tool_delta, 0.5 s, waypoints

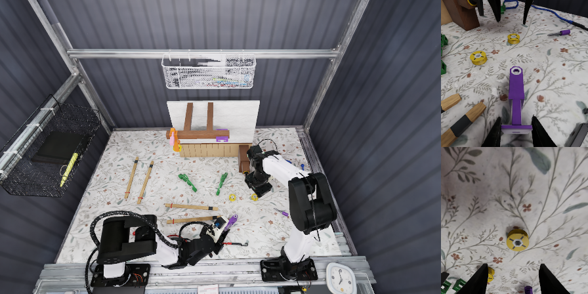R 154 832 435, -3 100 1, 59 3 -81, 52. L 15 860 283, 63 43 64, 71 1 -70, 29. Camera 891, 0 77 64, 100 0 0

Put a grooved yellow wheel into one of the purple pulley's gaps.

R504505514497502501499 L500500500500500500499
